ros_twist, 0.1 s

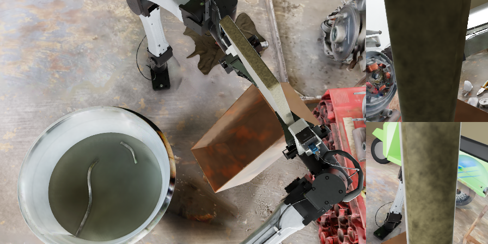R 245 -65 520, -40 91 8, 85 34 40, 19. L 217 25 510, 31 -95 7, -86 -31 -40, 19. Camera -13 -329 1199, 6 38 -92, 99 -15 0

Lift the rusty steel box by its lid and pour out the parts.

right_twist: {linear: {x: 0.057, y: 0.008, z: -0.064}, angular: {x: -0.07, y: 0.27, z: -0.14}}
right_gripper: {position: 0.000}
left_twist: {linear: {x: 0.086, y: 0.005, z: -0.064}, angular: {x: -0.08, y: 0.31, z: -0.14}}
left_gripper: {position: 0.000}
